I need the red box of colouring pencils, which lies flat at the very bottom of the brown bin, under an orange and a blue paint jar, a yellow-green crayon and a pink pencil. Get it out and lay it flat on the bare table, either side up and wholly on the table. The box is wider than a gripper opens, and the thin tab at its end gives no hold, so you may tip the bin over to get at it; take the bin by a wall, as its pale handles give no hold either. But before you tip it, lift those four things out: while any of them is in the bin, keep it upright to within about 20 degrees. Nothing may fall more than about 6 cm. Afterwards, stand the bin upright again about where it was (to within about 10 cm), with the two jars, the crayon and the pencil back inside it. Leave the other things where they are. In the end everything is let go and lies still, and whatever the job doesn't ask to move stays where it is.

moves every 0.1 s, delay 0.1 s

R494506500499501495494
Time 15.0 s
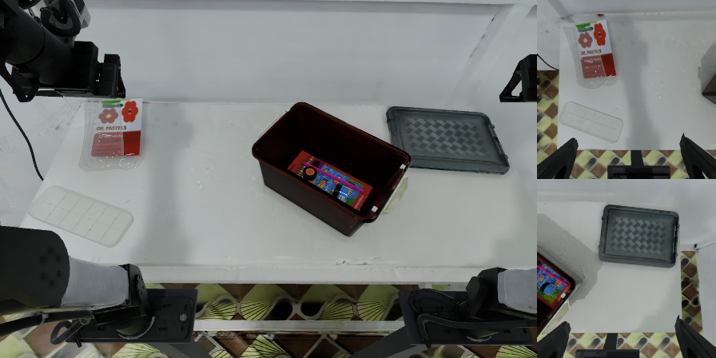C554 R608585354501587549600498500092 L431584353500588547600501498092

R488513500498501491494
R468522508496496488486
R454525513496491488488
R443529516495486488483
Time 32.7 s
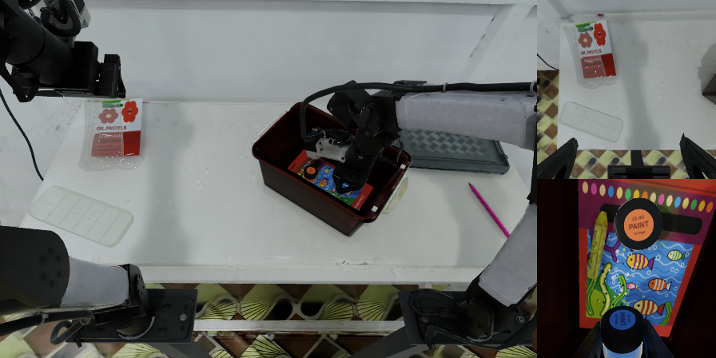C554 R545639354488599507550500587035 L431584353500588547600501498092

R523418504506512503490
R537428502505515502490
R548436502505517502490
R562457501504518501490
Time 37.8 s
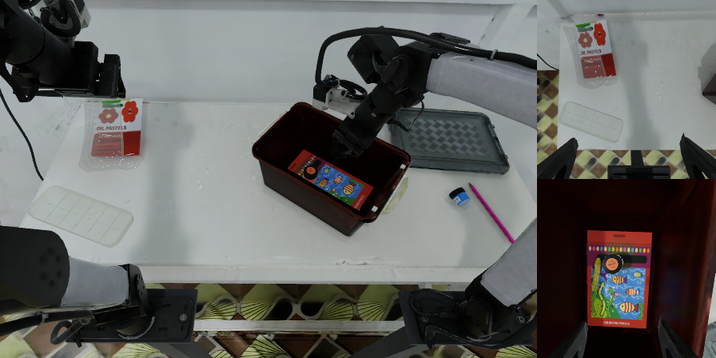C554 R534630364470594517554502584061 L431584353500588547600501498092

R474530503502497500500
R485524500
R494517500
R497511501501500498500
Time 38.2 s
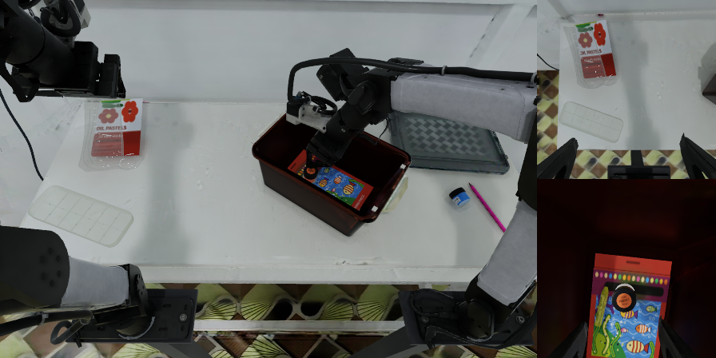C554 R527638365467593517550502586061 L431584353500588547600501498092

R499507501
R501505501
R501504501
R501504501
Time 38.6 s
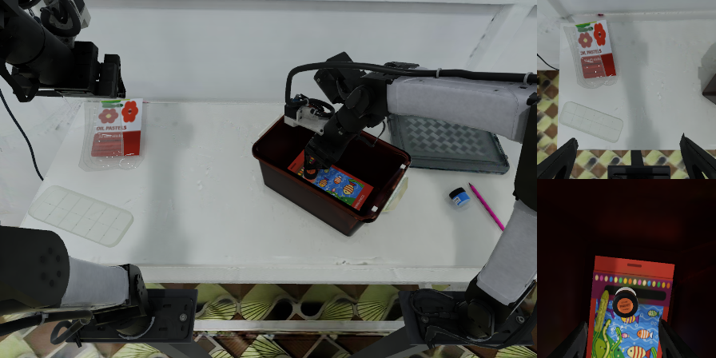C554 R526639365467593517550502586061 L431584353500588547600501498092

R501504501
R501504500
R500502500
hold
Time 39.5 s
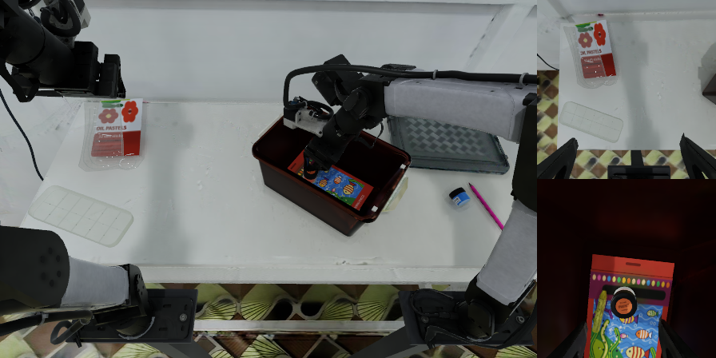C554 R526641366469593519550499586061 L431584353500588547600501498092

R503524498
R504521498
R503512499
R502507500
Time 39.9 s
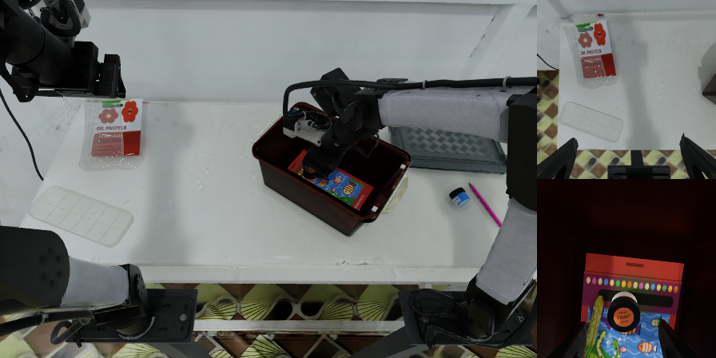C554 R527648365469593518550500586061 L431584353500588547600501498092

R502504500
R502502500
R502501500
hold
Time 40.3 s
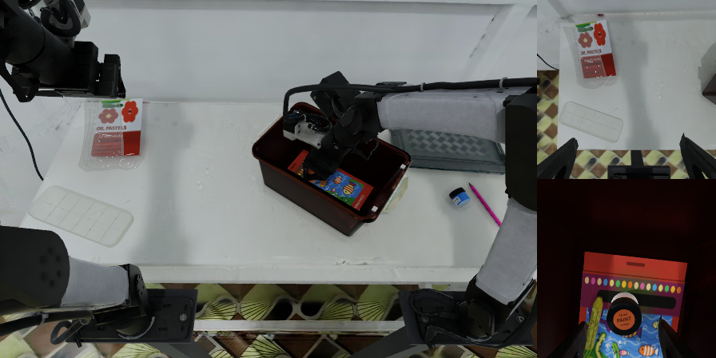C554 R527649365469593518550500586061 L431584353500588547600501498092

hold
R501508501
R501515500
R501516499
R502514498
R501506500
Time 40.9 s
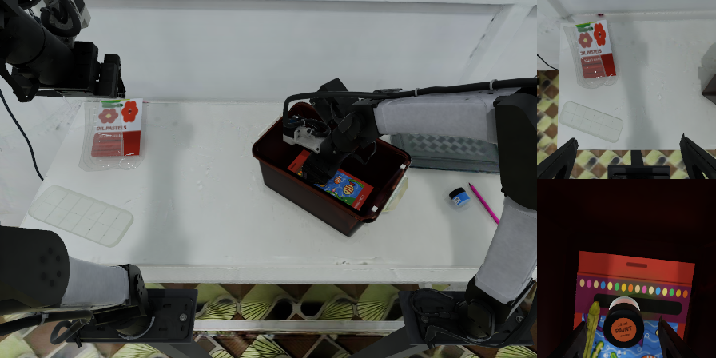C554 R527653365469593518550500586061 L431584353500588547600501498092

hold
R500500500499500500460
R500500500499500500460
R499500500500500501479
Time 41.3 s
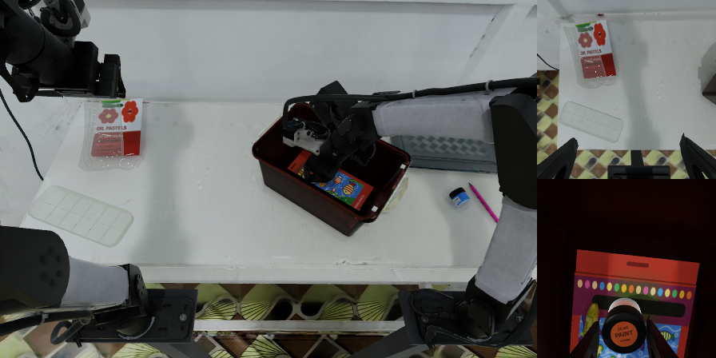C554 R527654365470594518550500586035 L431584353500588547600501498092

R499499500500500501484
R499499500500500501484
R499499500500500501484
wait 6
R498472504504500503490
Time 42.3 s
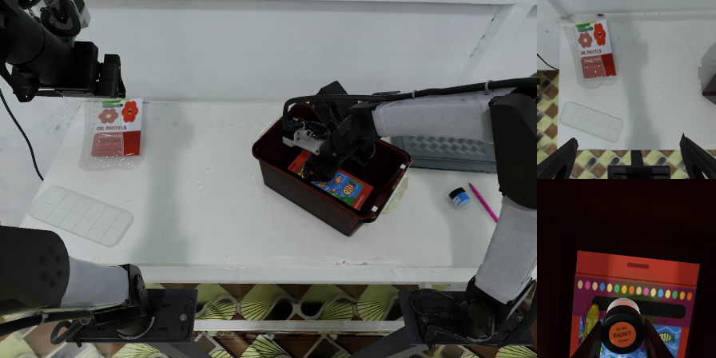C554 R527654364469593518550500586035 L431584353500588547600501498092

R495445509508499507490
R506426505508499507490
R514412505510499508490
R529410500510499507490
R537416496509498505490
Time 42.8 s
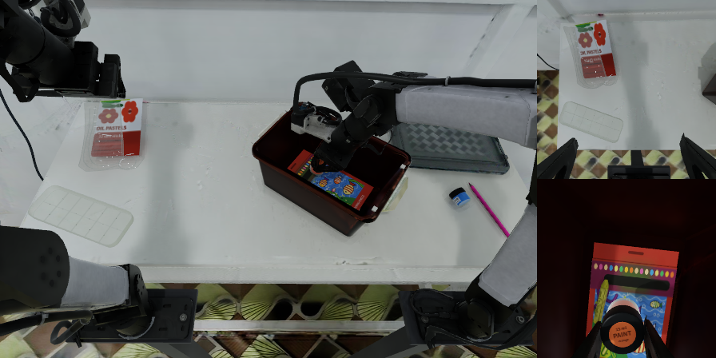C554 R533635362467593518551501586035 L431584353500588547600501498092

R544424490507497503490
R548429486507496503490
R555444481506495503490
R560456478506494502490
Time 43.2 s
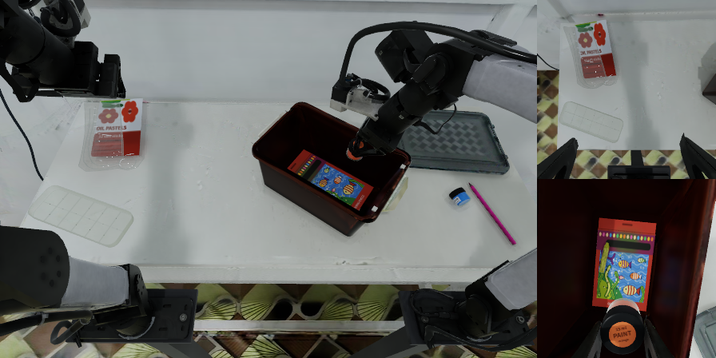C554 R554616354467593518552502586035 L431584353500588547600501498092

R564472477506493501490
R567484476506492500490
R568503473504492499490
R566515473503492498490
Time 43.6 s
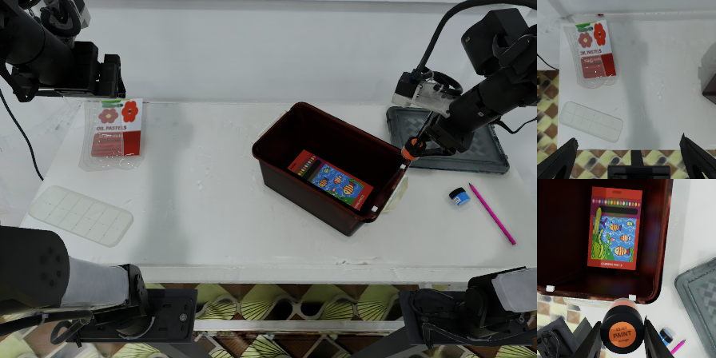C554 R576612347467593519553501585035 L431584353500588547600501498092

R560530474503492498490
R555539477503491498490
R548551480502491499490
R544559484500491500490
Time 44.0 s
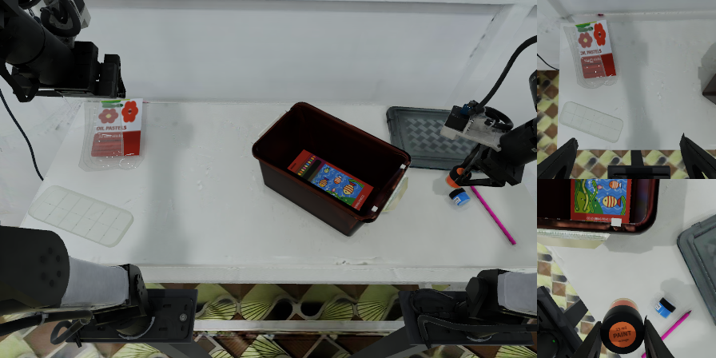C554 R597626339469593518554502584035 L431584353500588547600501498092

R539559485500492501490
R537558486501493501490
R527546489503494500490
R519537491502495500490
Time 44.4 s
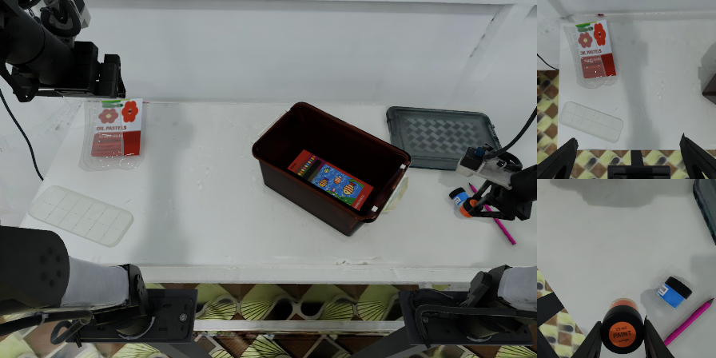C554 R611649335468593517553502585035 L431584353500588547600501498092

R510526494501496500490
R505519495501497501490
R502512496
R501509498
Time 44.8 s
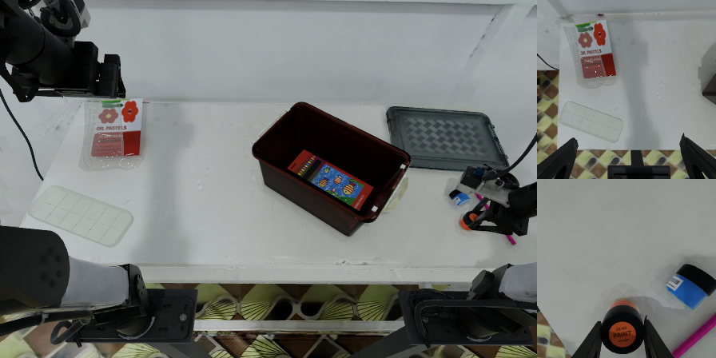C554 R613655334468593517551502586035 L431584353500588547600501498092

R500504499
hold
R500500499500499500531
R500500499500500500531
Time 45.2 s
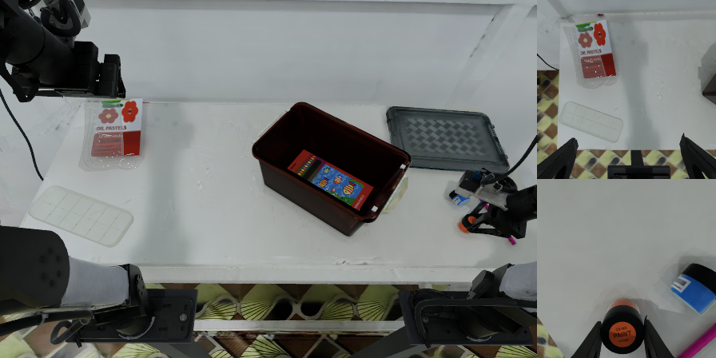C554 R613656334467593517550502586055 L431584353500588547600501498092

R500500499500500500520
hold
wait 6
R503479509505501497500
R505459517509502494500
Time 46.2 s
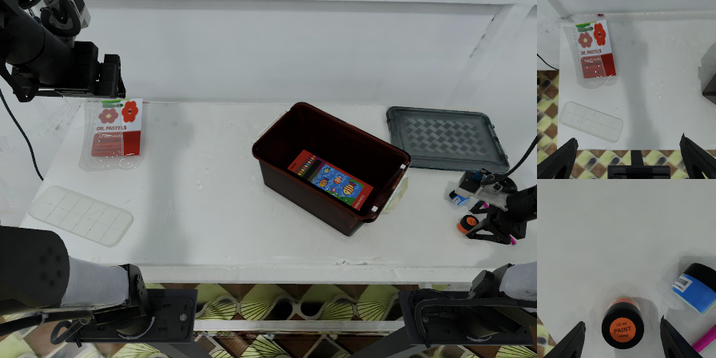C554 R613654333468593518550501586065 L431584353500588547600501498092

R490444521508503495500
R475438522504505497500
R454440519499505500493
R447441520497508501493
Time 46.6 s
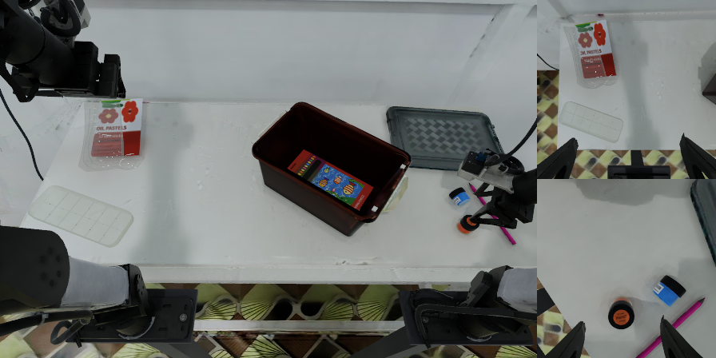C554 R602636338469593519548498588060 L431584353500588547600501498092

R444445521495509501490
R443450520492511501493
R440458517489511500490
R438466514488512499493
